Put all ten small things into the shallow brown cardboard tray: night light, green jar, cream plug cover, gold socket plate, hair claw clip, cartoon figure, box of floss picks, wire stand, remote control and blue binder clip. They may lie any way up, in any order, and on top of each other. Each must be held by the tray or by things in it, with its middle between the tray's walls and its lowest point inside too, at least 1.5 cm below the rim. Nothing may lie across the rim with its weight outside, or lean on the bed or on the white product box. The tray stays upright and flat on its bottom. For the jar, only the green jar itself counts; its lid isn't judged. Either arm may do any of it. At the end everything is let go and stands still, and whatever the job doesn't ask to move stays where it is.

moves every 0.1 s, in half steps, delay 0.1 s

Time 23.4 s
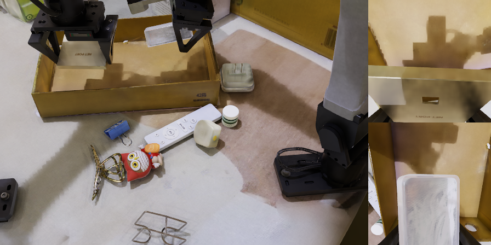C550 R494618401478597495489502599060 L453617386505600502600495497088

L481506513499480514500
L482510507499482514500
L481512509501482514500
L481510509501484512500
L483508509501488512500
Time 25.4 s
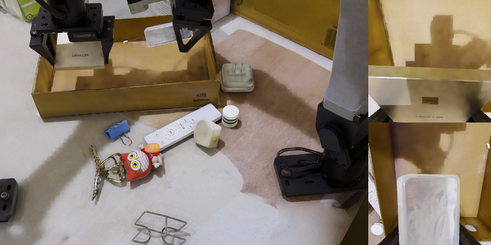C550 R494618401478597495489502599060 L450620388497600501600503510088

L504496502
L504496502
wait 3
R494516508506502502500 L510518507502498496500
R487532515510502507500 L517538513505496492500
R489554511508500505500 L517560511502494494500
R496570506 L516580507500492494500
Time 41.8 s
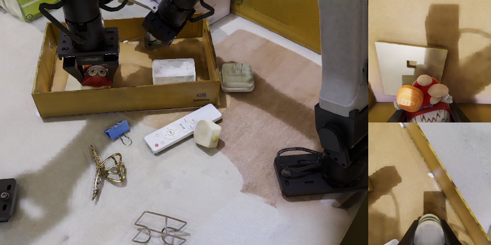C550 R478635421453586522541499591029 L455634388498600500599502511049

R515532481494500496500 L502514500
R515530481494500496500 L500510498
R515528481494500496500 L500506498
R515528481494500496514 L502502500500504500514
R515526481494500496513 L502500502500504500513
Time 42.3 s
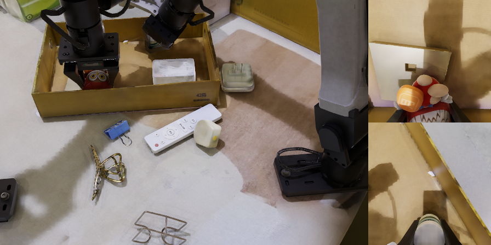C550 R478637421453586522542500591033 L455636388498600500599502511053

R515524483494500496508 L502500502500504500509
R517526481492500495500
R517526479492498494500
R515522483492500495500
R515502477490498493500 L497480492496502502500
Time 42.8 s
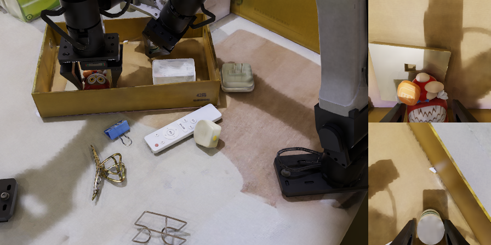C550 R479639420454586521542500591041 L455636388497600500599503510061

R518482471486496493500 L491458483494504504500
R531450460484490495500 L499430484496516498500
R541416455484484499500 L509404485503528492500
R555396453488478505511 L525400482509536487500
R561390458493476510511 L533404478513538485500
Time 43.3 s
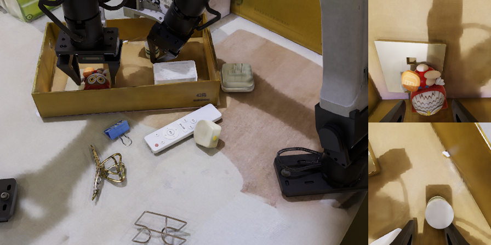C550 R484635413456589510537508593046 L456628388499600500600501500061

R567400460497476510506 L540418472513538487500
R574420447495476508521 L546436467511536489500
R580436435492474505521 L550442467513536487500
R582442433492474505511 L554444467515536485500
R582440435494474508513 L560448466517536485500
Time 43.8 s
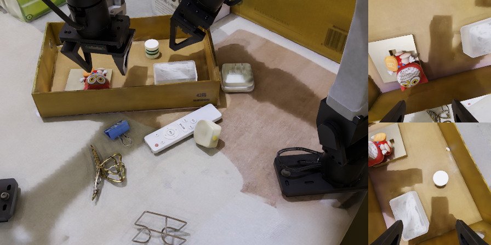C550 R496621409449586506527510596073 L464621382505600505597497477061

R582438435495472508512 L566452466519536483500
R578440435497474510506 L570456470521534481500
R580450439503472510500 L576460471525536480500
R584460443509470513500 L584462467527540478500
R565470450507474510500 L568468476525530482500
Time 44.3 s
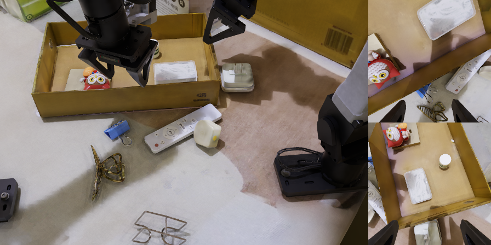C550 R511612404444583503517508598084 L476618373513599509588493454061

R550496463513474511500 L566476478527530482500
R540522474517472511500 L568484478529532482500
R531524480515476511500 L557486482527528482500
R523532489515478511500 L555494479525528484500
R508542497515478511500 L549504485525528484500
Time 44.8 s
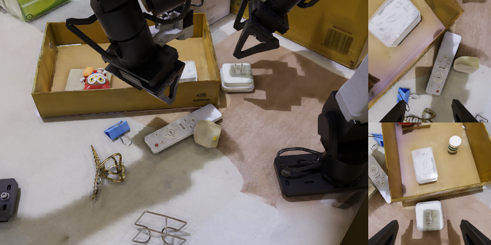C550 R520617400442581501507504600084 L486619367521597514577493437061

R506558492511478509500 L549510483525528486500
R507554490506482506500 L541522485523530487500
R505536492504488506500 L531528492521528489500
R500520494504490506500 L520532497520524493500
R501514492502494506500 L518528499518522493500
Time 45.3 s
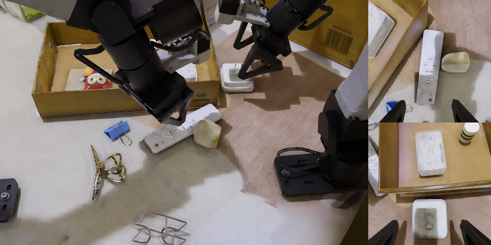C550 R522629399440580498498501600084 L490626362526595517563496423061

R501506490500494506500 L522514501514516493500
R501498490498496504500 L518510503512510493500
R501494492 L516510505510508495500
R501492490 L510514503510506497500
R501492490 L508514503510506497500
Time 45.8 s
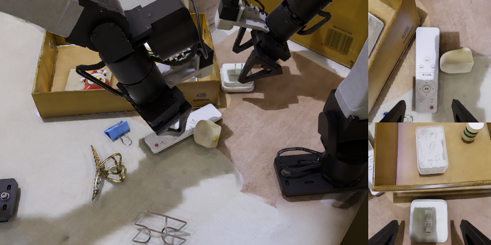C550 R522631398440580498496500600084 L491630361528594518557499418061

R501492490 L508514501510506497500
R501494490 L508514501508506497500
R501494490 L508512503508504497500
R501496488 L510506503508504497500
R501496488 L510500503508502497500
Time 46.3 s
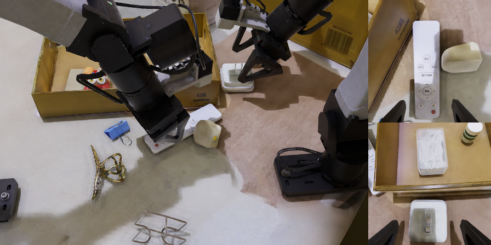C550 R522630398439579497495500600084 L490634361528594518555500417061

R503496490 L512496503508502495500
R502498494 L510496503508500497500
R502498498 L510496503506500496500
L510496503506500496500
L508498503506500496500
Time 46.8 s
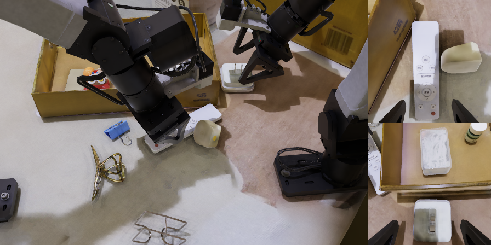C550 R522630397439579495495502600084 L491634361528594519555501416061

L506498504
hold
hold
hold
hold
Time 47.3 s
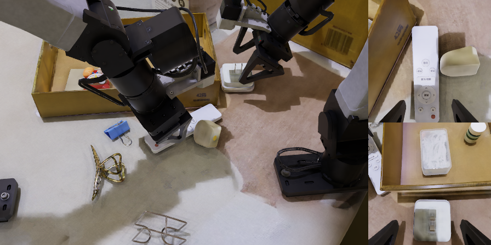C550 R522630397439579496495501600084 L492634361529593522554502416061

hold
R497514514506502500500 L504510502500498496500
R492530526512502503500 L510520507500498494500
R492542526510504503500 L508528506
R490548525508504503500 L504532506498496498500
R493550520502504500500 L502528506
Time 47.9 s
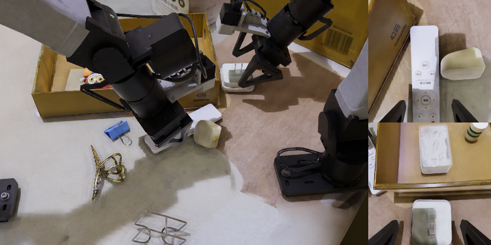C550 R522634398438579498495499600084 L492637362531593522554502416061

R493546514 L500524504498496500500
R495538512498504500500 L500518502
R495532508 L498516502
R495528508 L496512502
R496524504498502500500 L496512502498496502500
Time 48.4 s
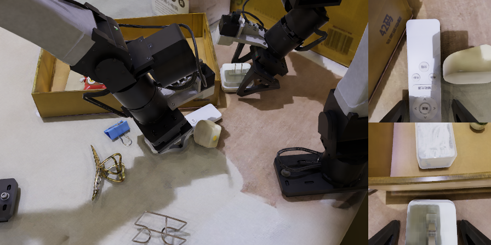C550 R522639397438579498496500600084 L492640362530593522554502416061

R496520506 L496508502
R496516506 L496506504
R496516506498502500495 L498504504498496500495
R496516506498502500495 L498504504498496500495
R496516506498502500490 L498504502498496502490
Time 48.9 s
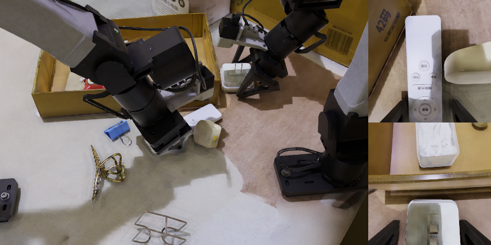C550 R522640397439579498496500600080 L492641362530593522554502416057

R496516506498502500490 L498504502498498502490
R496512504498502500490 L498502502498498500490
R498508506498502500490 L498502502500498500490
R502508502498500498490 L498502502500498502490
R502506502500500496490 L498502502500500502490
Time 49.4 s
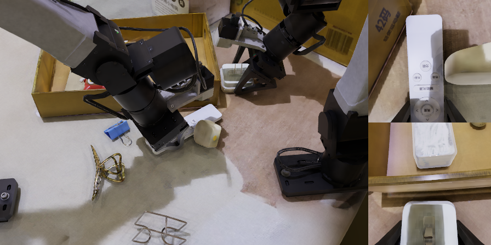C550 R521641398437578498498501600064 L492641362530593522555502417041

R504506502500500496490 L498502502500500502490
R504506500500500496495 L498502502500500502495
R504506500498500496495 L498502502500500502495
R504506498498500496495 L479490491498500506495
R504506498498500496505 L457478481495500512505
